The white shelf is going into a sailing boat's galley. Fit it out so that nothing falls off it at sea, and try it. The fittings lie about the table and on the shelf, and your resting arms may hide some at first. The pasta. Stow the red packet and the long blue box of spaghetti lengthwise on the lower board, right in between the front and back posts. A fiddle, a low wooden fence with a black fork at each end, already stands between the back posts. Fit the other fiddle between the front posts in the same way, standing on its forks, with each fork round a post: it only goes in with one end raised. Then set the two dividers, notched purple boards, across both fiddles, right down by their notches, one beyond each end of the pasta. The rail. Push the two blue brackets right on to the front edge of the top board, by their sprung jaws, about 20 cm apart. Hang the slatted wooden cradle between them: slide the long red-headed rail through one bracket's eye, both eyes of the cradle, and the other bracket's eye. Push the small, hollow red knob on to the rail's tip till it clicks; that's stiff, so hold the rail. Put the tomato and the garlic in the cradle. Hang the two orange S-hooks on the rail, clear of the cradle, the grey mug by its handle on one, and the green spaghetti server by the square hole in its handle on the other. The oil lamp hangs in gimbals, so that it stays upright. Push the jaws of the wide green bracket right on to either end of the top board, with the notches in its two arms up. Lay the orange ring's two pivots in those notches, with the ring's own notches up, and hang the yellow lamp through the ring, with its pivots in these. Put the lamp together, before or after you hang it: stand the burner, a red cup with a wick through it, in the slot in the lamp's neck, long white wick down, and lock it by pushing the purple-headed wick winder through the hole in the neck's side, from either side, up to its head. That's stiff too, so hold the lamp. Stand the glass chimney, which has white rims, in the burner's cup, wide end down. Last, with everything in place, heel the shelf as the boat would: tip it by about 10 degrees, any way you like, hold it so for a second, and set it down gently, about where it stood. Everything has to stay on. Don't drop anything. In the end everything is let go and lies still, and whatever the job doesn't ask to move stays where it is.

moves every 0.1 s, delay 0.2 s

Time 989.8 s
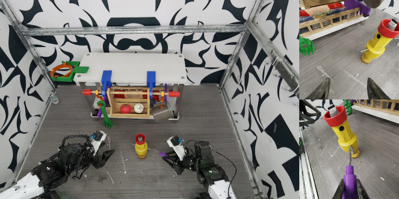C550 R516689329421549537555530578020 L456686335558552563576494436059

R518480503501478509490 L541483503515511490500
R513484499500481508490 L534483502514509491500
R501485486502485508490 L530482503514508491505
R493482480503490508490 L528477502514508490505
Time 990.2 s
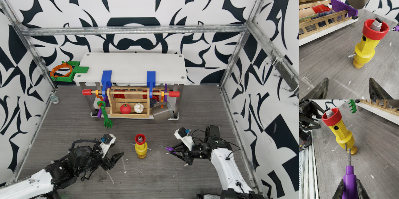C550 R523689335415548520539533586020 L465688335565547560570495429064

R492485481500494508490 L527480502513507491500
R493486486498497508490 L523483501511507493500
R494486488497498508490 L520482500510506493500
R494487490497499508490 L518482500509506493500
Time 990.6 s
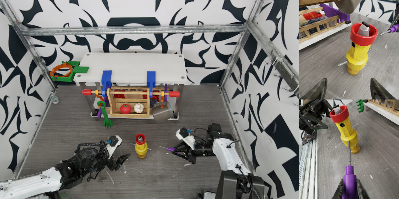C550 R523687332413547515531529590020 L472688335570540559565497424069

R494487491496500507490 L517483499509506494500
R495487492496500507490 L516485499508506494500
R495487492496500507490 L516486498508506494500
R495487492496500507490 L514486498507505495500
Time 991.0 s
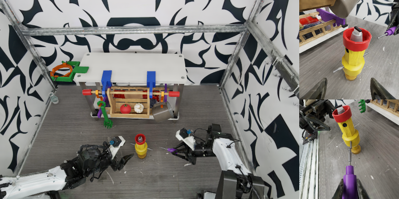C550 R523687332413547515531528591020 L475687335573537558563499422069

R495487492496500507490 L511486498507504495500
R495487492496500507490 L509485499506504495500
R495489492496500506490 L507485500506503496500
R496490493496500506490 L506487500505503496500
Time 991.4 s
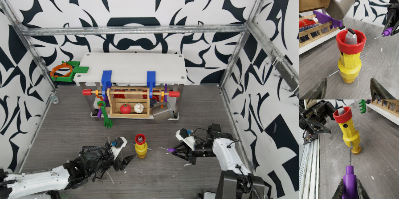C550 R523687332412546514530529591020 L477687335574534557561499421069

R496491493496501505490 L506487500505503497500
R496491493496501505490 L506488500505502496500
R496491493496501505490 L505488500504502497500
R496491493497500505490 L505488500504502497500
R496491493497500505490 L505488499504502497500
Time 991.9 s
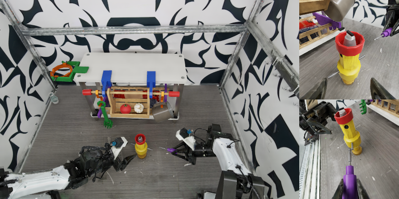C550 R523686331412545514530529591020 L477687335575534557561499421069

R496491493497500505490 L505488499504502497500
R496491493496500505490 L505488500504502497500
R496492493496500505490 L505488499504503497500
R497493494497500504490 L505488499504503497500
R498493495498500504490 L505488499504502497500
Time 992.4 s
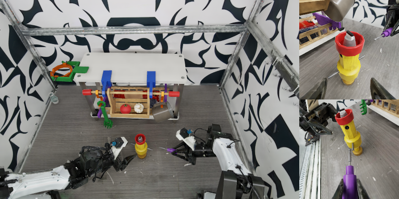C550 R522686331411544514529531591020 L478687335575534557561499421069

R498494496498501503490 L505488500504502497500
R498494496498501503490 L505488500504502497500
R498494496498501503490 L505488500504502497500
R498495496498500503490 L505488500504502497500
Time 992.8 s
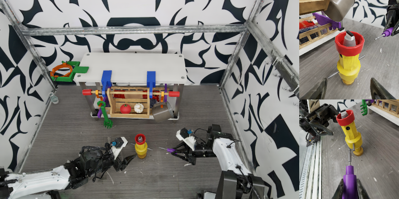C550 R522685331411544514529530591020 L478687335575534557561499421069

R498495496497500503490 L505488500504502497500
R498495496497501503490 L505488500504502497500
R498495496497501503490 L505488500504502497500
R498495496497501503490 L505488500504502497500
R498495496497500503490 L504489500504502497500
R498495496497500503490 L504491500503501497500
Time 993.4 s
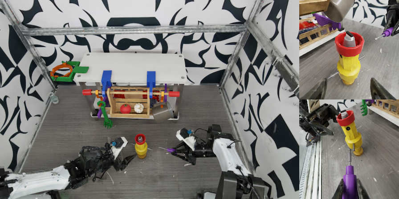C550 R522685331411544514529530591020 L478686335575533557560500420069

R498496496497500503490 L503492500502501498500
R499496497498501502490 L502494500
R499496497 L502495500
R499496497 L502495500
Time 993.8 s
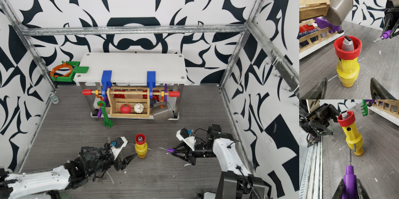C550 R522685330411543514529531590020 L478685335576531557560501420069

R499497497 L502495500
R499497498 L502495500
R499497498 L502495500
R499497498 L502495500
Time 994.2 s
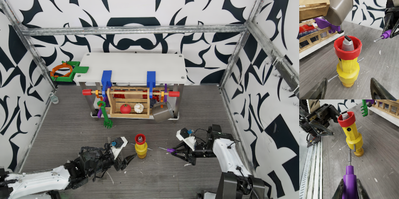C550 R522685330411543514529531590020 L478685335576531557560501420069

R499497498 L502495500
R499497498 L502495500
R499498498 L502495500
R499498498 L502495500
R499499498 L502495500
R500499498 L502495500
R500500498 L501495501
